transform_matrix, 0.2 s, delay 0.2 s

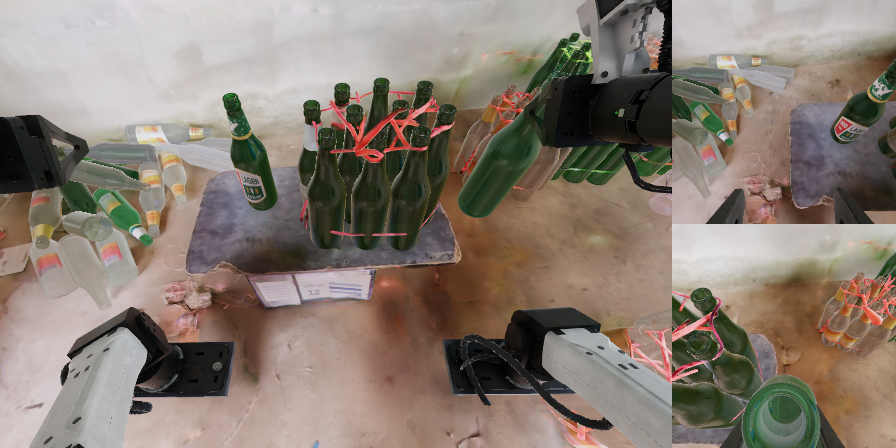R 242 -265 308, 82 6 -57, 8 -100 0, 32. L 187 323 315, 81 3 -58, 4 -100 0, 56. Camera -82 -10 543, 56 2 -83, -1 -100 -3
right matrix: 0.572 0.080 0.816 0.242 0.049 -0.997 0.063 -0.265 0.819 0.004 -0.574 0.308; gripper: 0.032
left matrix: 0.582 0.043 0.812 0.187 0.027 -0.999 0.033 0.323 0.813 0.002 -0.582 0.315; gripper: 0.056

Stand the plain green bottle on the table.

right matrix: 0.619 0.379 0.687 0.185 0.254 -0.925 0.282 -0.209 0.743 0.000 -0.670 0.274; gripper: 0.000
left matrix: 0.580 0.041 0.814 0.187 0.026 -0.999 0.031 0.323 0.814 0.003 -0.581 0.315
